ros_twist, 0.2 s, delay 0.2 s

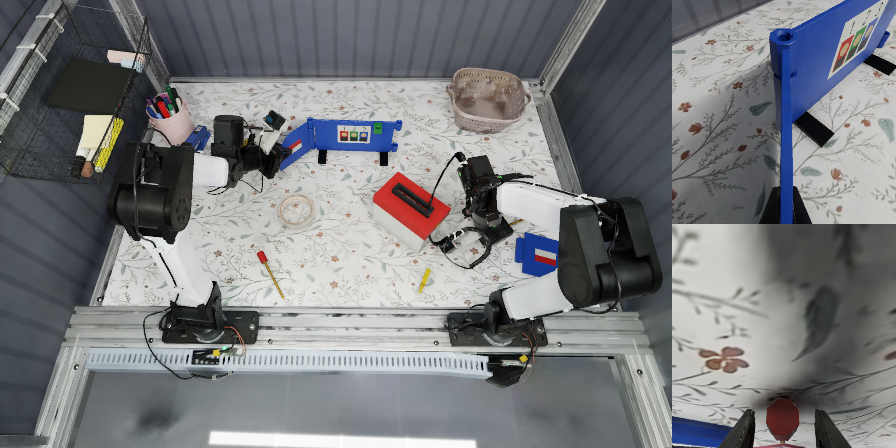R 226 -321 17, 16 -34 -93, 91 42 0, 35. L 428 165 67, 59 -62 -51, -73 -69 0, 4. Camera -196 23 840, 47 2 -88, 1 -100 -1

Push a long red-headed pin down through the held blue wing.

right_twist: {linear: {x: -0.004, y: -0.001, z: 0.027}, angular: {x: 0.00, y: 0.00, z: -0.05}}
right_gripper: {position: 0.000}
left_twist: {linear: {x: 0.000, y: 0.000, z: 0.000}, angular: {x: 0.00, y: 0.00, z: 0.00}}
left_gripper: {position: 0.000}
